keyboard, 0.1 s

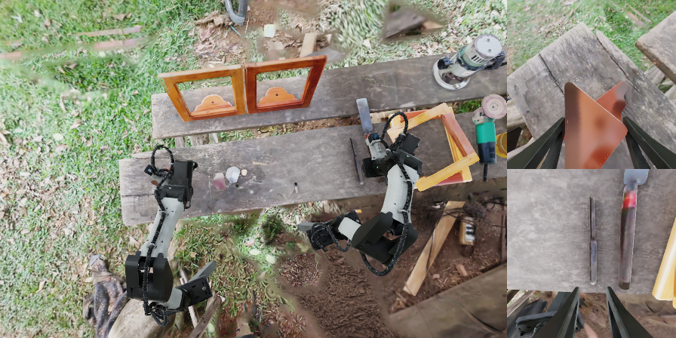R 422 990 193, -3 99 17, 99 1 14, 37. L -316 1018 143, -52 80 28, 52 4 86, 75. Camera 1093, 0 98 18, 100 0 0

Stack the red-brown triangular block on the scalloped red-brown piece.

L> f1 x13
